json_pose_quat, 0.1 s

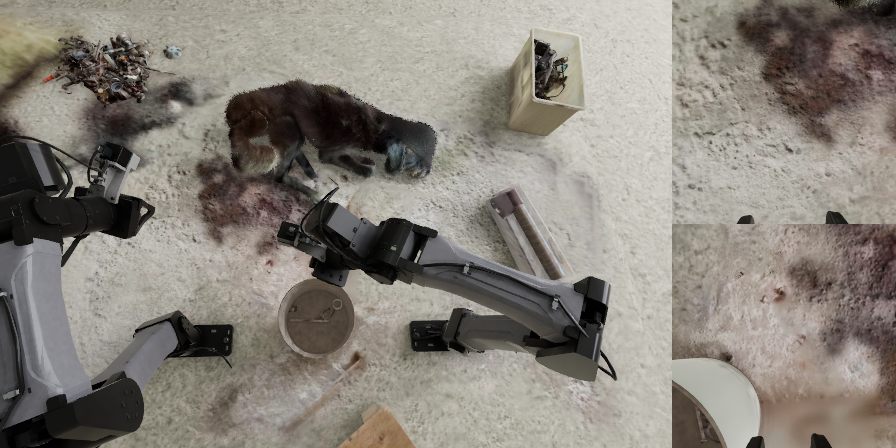R 153 13 185, 16 47 -87, 95 -31 1, 24. L 237 346 241, 47 -15 -87, -29 -96 1, 36. Camera -8 1 818, 34 -4 -94, -2 -100 4
{"right": {"position": [0.153, 0.013, 0.185], "rotation": [0.146, -0.780, -0.570, -0.211], "gripper": 0.024}, "left": {"position": [0.237, 0.346, 0.241], "rotation": [0.041, 0.957, -0.138, 0.251], "gripper": 0.036}}

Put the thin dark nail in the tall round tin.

{"right": {"position": [0.184, 0.014, 0.183], "rotation": [0.145, -0.783, -0.566, -0.214]}, "left": {"rotation": [0.042, 0.958, -0.137, 0.250], "gripper": 0.037}}
